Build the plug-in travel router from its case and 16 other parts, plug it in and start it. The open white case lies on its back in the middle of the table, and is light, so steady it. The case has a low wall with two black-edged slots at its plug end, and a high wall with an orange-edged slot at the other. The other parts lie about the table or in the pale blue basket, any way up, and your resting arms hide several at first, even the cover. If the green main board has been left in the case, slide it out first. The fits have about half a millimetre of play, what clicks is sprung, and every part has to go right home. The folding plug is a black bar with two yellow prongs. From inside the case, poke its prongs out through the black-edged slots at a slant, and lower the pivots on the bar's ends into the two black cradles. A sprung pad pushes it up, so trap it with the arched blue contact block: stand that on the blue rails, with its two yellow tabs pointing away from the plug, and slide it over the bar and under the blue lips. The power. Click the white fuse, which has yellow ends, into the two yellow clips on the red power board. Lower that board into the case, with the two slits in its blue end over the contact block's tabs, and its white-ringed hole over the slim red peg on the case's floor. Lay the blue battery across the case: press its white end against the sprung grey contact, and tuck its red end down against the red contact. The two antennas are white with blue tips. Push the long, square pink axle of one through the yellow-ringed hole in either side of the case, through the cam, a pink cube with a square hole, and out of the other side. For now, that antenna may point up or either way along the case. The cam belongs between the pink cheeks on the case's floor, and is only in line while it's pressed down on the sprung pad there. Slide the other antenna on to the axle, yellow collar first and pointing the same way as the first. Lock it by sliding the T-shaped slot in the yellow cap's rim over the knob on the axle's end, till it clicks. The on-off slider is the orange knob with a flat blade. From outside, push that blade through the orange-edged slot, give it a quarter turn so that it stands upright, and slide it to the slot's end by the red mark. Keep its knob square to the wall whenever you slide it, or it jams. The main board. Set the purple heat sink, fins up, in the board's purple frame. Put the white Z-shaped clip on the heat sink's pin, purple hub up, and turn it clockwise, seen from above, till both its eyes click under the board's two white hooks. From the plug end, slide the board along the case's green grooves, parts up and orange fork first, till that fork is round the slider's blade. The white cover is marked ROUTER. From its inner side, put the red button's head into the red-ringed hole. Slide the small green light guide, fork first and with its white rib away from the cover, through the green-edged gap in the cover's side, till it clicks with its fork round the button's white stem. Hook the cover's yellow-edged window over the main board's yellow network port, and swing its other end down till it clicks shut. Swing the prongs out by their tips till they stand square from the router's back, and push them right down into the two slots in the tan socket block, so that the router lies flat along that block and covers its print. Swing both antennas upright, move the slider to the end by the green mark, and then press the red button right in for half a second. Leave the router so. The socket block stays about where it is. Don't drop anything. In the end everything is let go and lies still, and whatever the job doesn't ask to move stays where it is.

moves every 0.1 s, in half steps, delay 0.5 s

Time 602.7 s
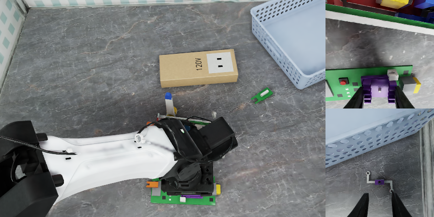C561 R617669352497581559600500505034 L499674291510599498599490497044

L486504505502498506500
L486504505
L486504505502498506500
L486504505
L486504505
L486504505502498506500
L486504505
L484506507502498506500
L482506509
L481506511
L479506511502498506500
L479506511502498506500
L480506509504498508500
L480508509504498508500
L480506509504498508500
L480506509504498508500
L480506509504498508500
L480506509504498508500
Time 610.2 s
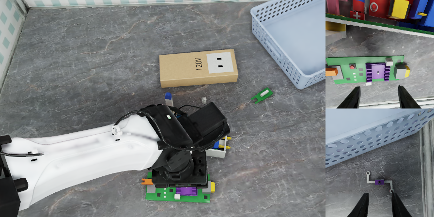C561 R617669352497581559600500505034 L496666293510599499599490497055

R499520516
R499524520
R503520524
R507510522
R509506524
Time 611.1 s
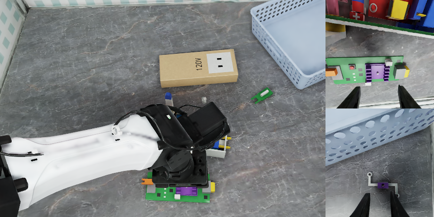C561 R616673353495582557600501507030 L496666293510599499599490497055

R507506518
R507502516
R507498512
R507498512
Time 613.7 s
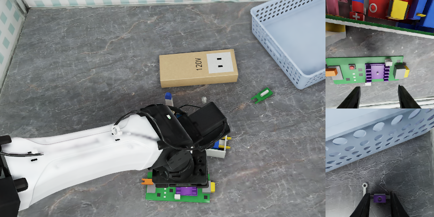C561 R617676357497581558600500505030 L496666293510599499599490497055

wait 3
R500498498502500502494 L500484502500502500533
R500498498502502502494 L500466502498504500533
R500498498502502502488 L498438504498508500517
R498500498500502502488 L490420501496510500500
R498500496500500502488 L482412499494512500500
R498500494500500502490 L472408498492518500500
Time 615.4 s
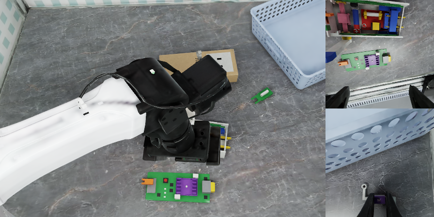C561 R617676357496580559600500505018 L497643298516599498598484485088

R460404502498484500500 L484488499491544484500
R444412507498480498500 L486492501493542484500
R426420506496474498500 L488492505495540482500
R416428502496472500500 L490496507495540480500
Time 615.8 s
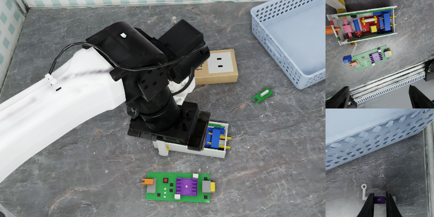C561 R617670354497581559600501504018 L493634303521597492591478466088

R440446499496478500500 L494502500493530486500
R438454497498478498500 L496502500495528484500
R428458498498474498500 L496502502497530484500
R410452501500468498500 L492500506497532480500
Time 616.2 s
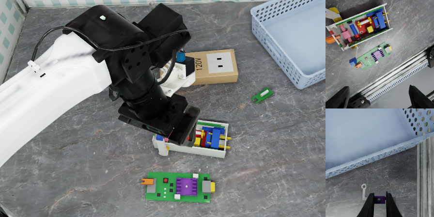C561 R612657354494580559599500510018 L490631305526596487581471449088

R428452504502474498500 L494502504497524484500
R430452500504474498500 L496502504497526482500
R426456496504472498500 L496504504499528482500
R412458495504468498500 L492504508499530478500
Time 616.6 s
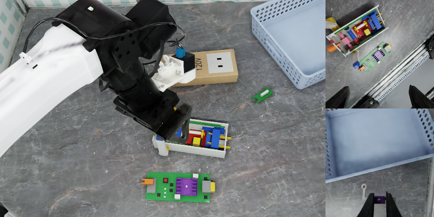C561 R602651355486582556598502521018 L488630307531594484571466438088

R426460498504472498500 L496506502497524482500
R428460494504472498500 L496506502499524482500
R425462490504470498500 L498508502501526480500
R413460485504466498500 L492510506501528478500
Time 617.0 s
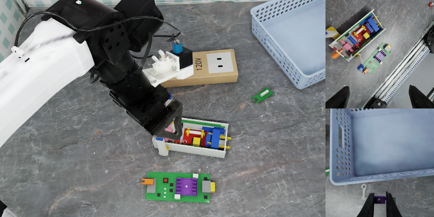C561 R591648355479582553594502534018 L486629309535592482561463429088

R427462488504472498500 L496512502499524482500
R427462484506472498500 L496514500499524480500
R427464480506470498500 L496516502501526478500
R415464477504466500500 L492516506503528476500
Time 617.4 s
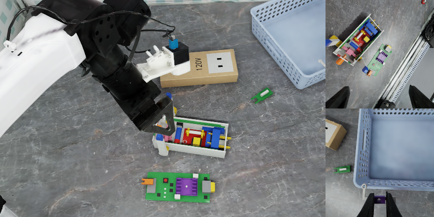C561 R579647355472583549588502547018 L484628312540590482550462422088

R431468480504474500500 L496514504501522480500
R433468476504472500500 L500516504503522478500
R430468472504472500500 L498518504505524476500
R418468466504466500500 L494520508509524474500
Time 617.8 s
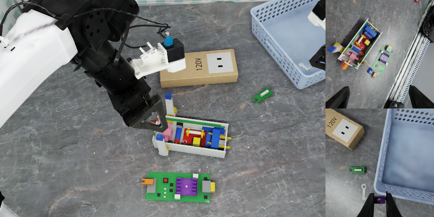C561 R568645353466583544581502559018 L482628314545587481538462416088

R406466459504462500500 L493518512510526471500
R409466455504462502500 L493518512512526469500
R413466455504462502500 L495518512514526469500
R417468450504462502500 L495526510514526469500
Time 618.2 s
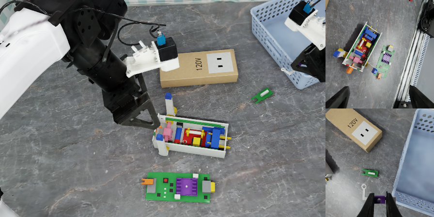C561 R557644350460583539572502570018 L480628316550585481527464411088

R417470446504462502500 L495528512516526469500
R421470444504462502500 L495528512518526469500
R423472440504462502500 L493538514520524469500
R426474436504462502500 L493548514520524469500
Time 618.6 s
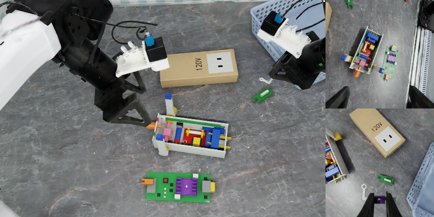C561 R543643344454583531558502581018 L477630319556581482514470406088

R428476436504462502500 L495554514520522471500
R432478430502462502500 L497566516520520471500
R434482425502462502500 L497578514521518473500
R438484423500464502500 L497584512519516473500
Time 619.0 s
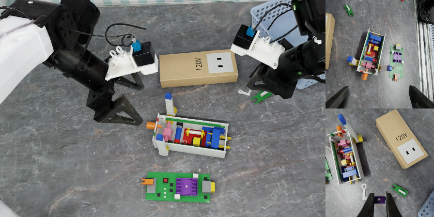C561 R530642337449583522542502591018 L474634322562577484501479402088

R442488419500462502500 L503584510515512477500
R445494415498462502500 L508582508513510479500
R451498414498462502500 L512576505511508481500
R453504410498462502500 L520560499507506484500
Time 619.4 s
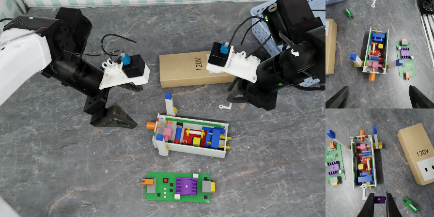C561 R519641329445583513524501597018 L471643325567573486491490401088

R457506408498462502500 L526544495505504484500
R459508410498462502500 L530532490503504486500
R461518414500464502500 L527522489499504486500
R466530420500466502500 L523518487493502488500
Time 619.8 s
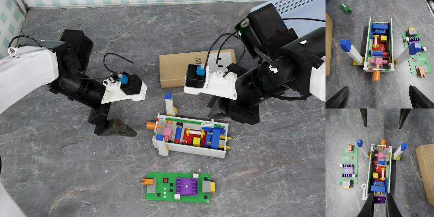C561 R508640319443582504506499600018 L470656326570570487485497401088

R470538423500468504500 L517514485491500488500
R475548439500472504500 L513510481489500491500
R478556455502478506500 L511510479487500491500
R482560465502482506500 L511508477487500491500
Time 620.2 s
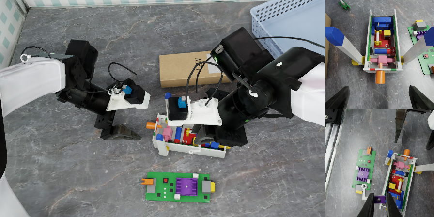C561 R501643306443582492487501599018 L471663328572569490483504402088

R485554475500486504500 L511508477485500491500
R487548483500490502500 L511508477485500491500
R489538487500492502500 L509508479488500493500
R493536486498492502500 L505504486492500494500
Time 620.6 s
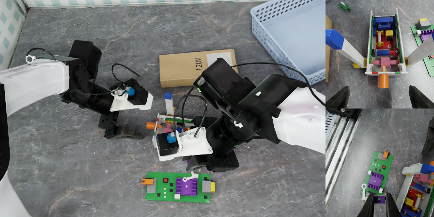C561 R497651296445582483473501596018 L472664329572568491482506402088

R495534484498494500500 L504500492
R495530484496494500500 L502498498
R497528484496494500500
R497522484496494500500
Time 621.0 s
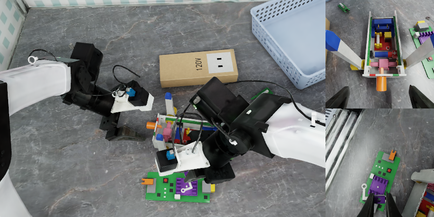C561 R495659293445581482469500595018 L473665327574566489482504402088

R499522484496494498500
R499524484496494498500
R499524484496496498500
R501522482496496496500
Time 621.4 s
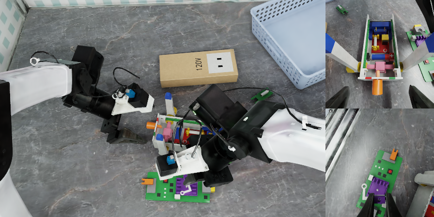C561 R495663293444581482468499595018 L474665326576564487482502402088

R501516482494496496500
R501510484496496496500
R501510486494496496500
R503510486494496496500
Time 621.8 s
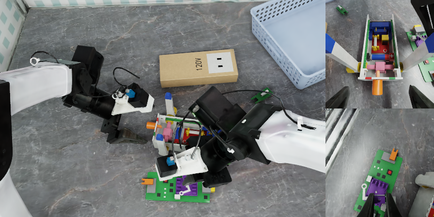C561 R494665293443581482467498595018 L474665326576564487482502402088

R501510486494496496500
R501506486
R499502490
R502500494
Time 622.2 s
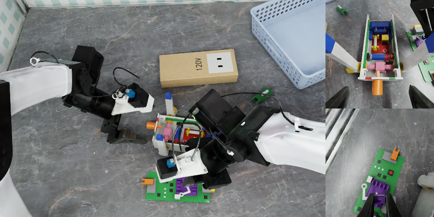C561 R494666293443580482467498594018 L474665326576564487482502402088

hold
hold
hold
hold
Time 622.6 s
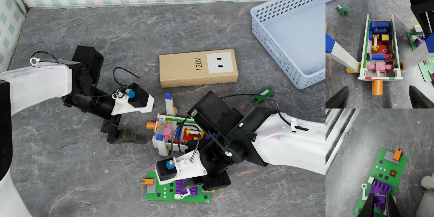C561 R494667292444581480466500594018 L474665326576564487482502402088

hold
hold
R500498506
R502500508500502498500
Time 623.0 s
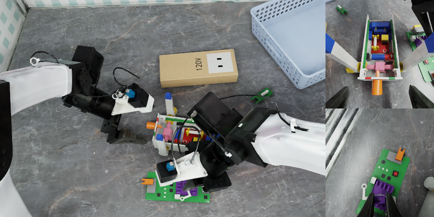C561 R494668291445581479465501594018 L474665326576564487482501402088

R502504508
R502506508
R502510506
R500512506
R500510506
R500508506
R502504506
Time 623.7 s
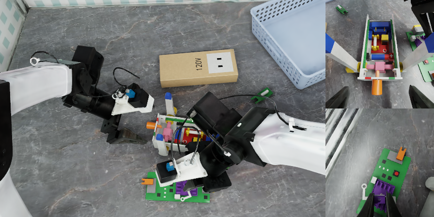C561 R495668291446581478465502594018 L474665326575564487482501402088

R502504506
R504504504
R502504504
R504506504
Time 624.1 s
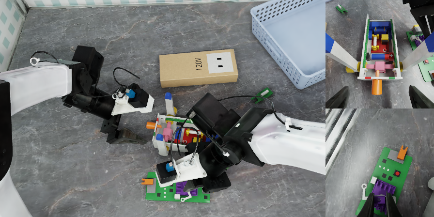C561 R495669291446581478465502594018 L474665326575565487482501402088

R504506502
R504504502
R504502500
R502502500
hold
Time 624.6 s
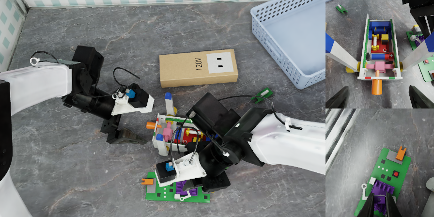C561 R494669291445581478465501594018 L474665326575565487482501402088

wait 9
R500500502502502500500
R500502502
R500502502
R498500502
R498500502
hold
hold
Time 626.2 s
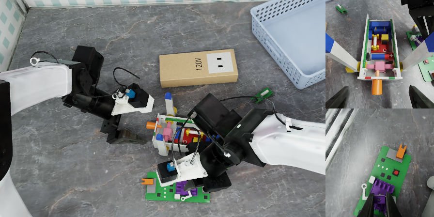C561 R495670291446581479466501594018 L474665326575565487482501402088

hold
hold
hold
hold
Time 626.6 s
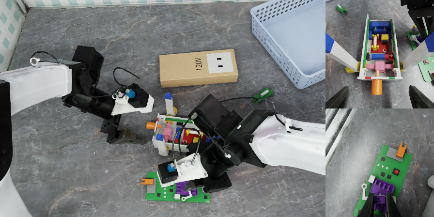C561 R495671291446581480466501594018 L474665326575565487482501402088

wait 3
R500500500502500502500
R498500500
R498500502500498504500
R496498504
R496500502
R496500502
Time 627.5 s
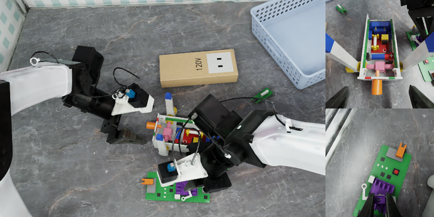C561 R495671291445581480466501594018 L474665326575565487482501402088

hold
hold
hold
hold
hold
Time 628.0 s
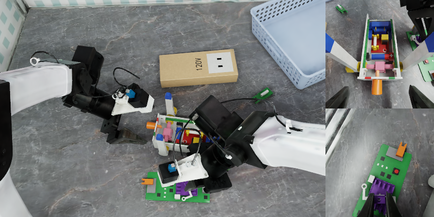C561 R495671291445581480466500594018 L474665326575565487482501402088

hold
hold
hold
hold
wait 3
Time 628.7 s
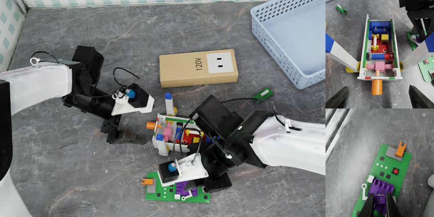C561 R495672292445581480466500594018 L474665326575565487482501402088

hold
hold
hold
hold
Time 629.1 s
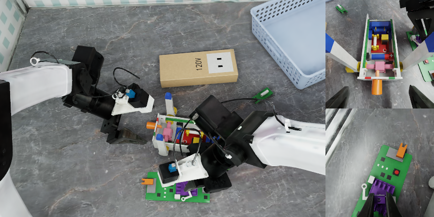C561 R495671291444580479465500594018 L474665326575565487482501402088

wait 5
R500502502500500502500
R500504502
R500506500
R500508498
R502510496
R504514494
R506516494
R508518492
R512520491498500496500
R513520489
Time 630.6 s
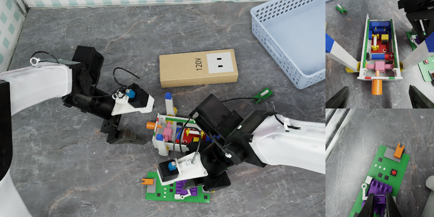C561 R494672292443580480466500594018 L474665326575565487482501402088

R513518489498500494500
R513518489498500494500
R513518489498500494500
R513518489498500494500
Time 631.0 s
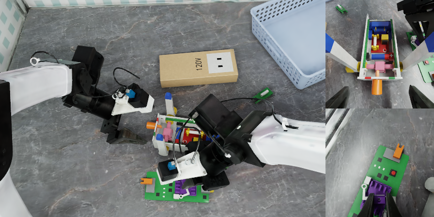C561 R494672293442579480466499594018 L474665326575565487482501402088

R513518489498500494500
R514518491498500494500
R514518493500502492500
R514516493499502490500
R514516493499502490500
R514516493499502490500
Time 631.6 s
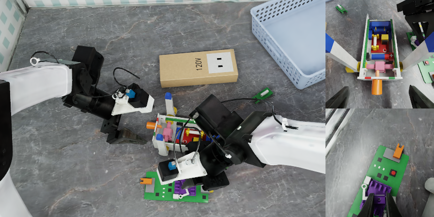C561 R493672293441578480466498594018 L474665326575565487482501402088

R514516493499502490500
R514516493499502490500
R514516493499502490500
R514516493499502490500
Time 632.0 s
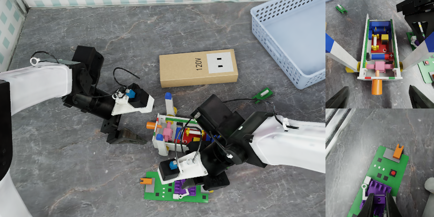C561 R493672293440578480466498594018 L474665326575565487482501402088

R514516493499502490500
R512512495500502492500
R508508498500502496500
R504504498500502498500
R500500500500500500500
hold
R500498500
R500496496502500496500
R500494492502500494500
R501494490501500490500
R503496486501500488500
R503496488501500488500
R505496488501500490500
R505496490500500492500
R505496490500502492500
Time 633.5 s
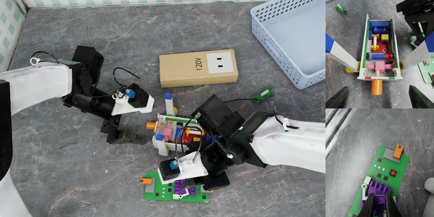C561 R493672293440577480466498594018 L474665326575565487482501402088

R505496490498502492500
R505496490498502492500
R506496492498502494500
R506494494
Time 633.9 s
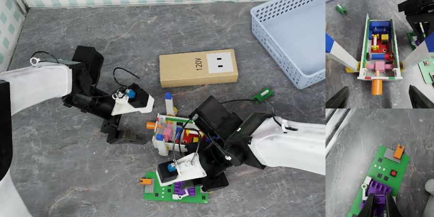C561 R493672292442579480465497594018 L474665326575565487482501402088

R502492500
R494488506
R490486509502500506500
R490486509504500506500
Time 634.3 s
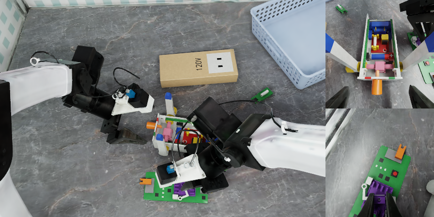C561 R493672291443580480465498594018 L474665326575565487482501402088

R490486509504500506500
R490488509504500506500
R492492508502500506500
R492496506
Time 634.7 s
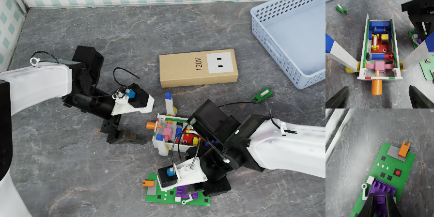C561 R495673290447582479466502594018 L474665326575565487482501402088

R492496504
R494496502
R496498502
R496498500
R496498500
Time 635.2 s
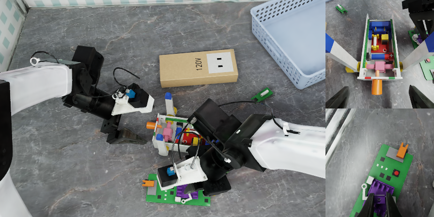C561 R495672290446582480466501594018 L474665326575565487482501402088

R496498500
hold
hold
hold
